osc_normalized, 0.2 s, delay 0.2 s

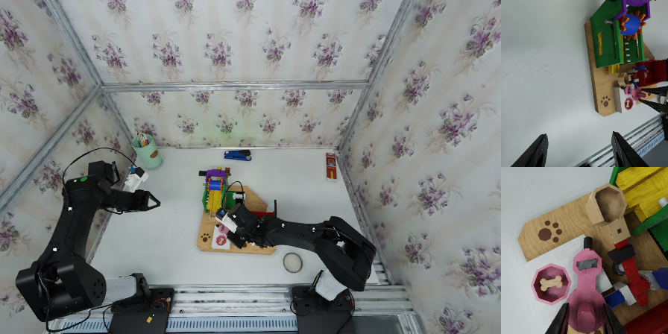R 217 10 77, 31 49 -82, 85 -52 0, 30. L 266 289 212, 33 -45 -83, -17 -89 42, 59. Camera -127 -60 887, 64 -1 -77, -1 -100 0

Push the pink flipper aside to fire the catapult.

[-0.033, -0.094, 0.165, 0.001, 0.008, -0.010, -0.35, 0.000, 0.000, 0.000, 0.000, 0.000, 0.000, -0.37]
